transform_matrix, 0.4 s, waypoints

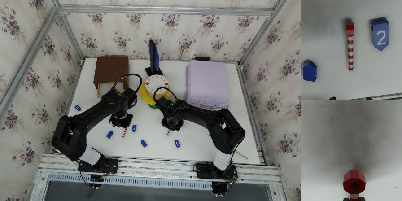R 220 -70 32, 1 0 -100, -41 -91 0, 8. L 192 189 95, -11 4 -99, -24 -97 -1, 28. Camera -140 16 950, 50 3 -86, 5 -100 -1
right matrix: 0.914 -0.407 0.006 0.220 -0.407 -0.914 0.001 -0.070 0.005 -0.003 -1.000 0.032; gripper: 0.008
left matrix: 0.966 -0.235 -0.111 0.192 -0.233 -0.972 0.038 0.189 -0.117 -0.010 -0.993 0.095; gripper: 0.028

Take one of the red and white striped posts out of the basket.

right matrix: 0.906 -0.423 0.003 0.220 -0.422 -0.906 -0.005 -0.072 0.005 0.004 -1.000 0.019; gripper: 0.000
left matrix: 0.965 -0.235 -0.112 0.192 -0.233 -0.972 0.038 0.189 -0.118 -0.011 -0.993 0.095
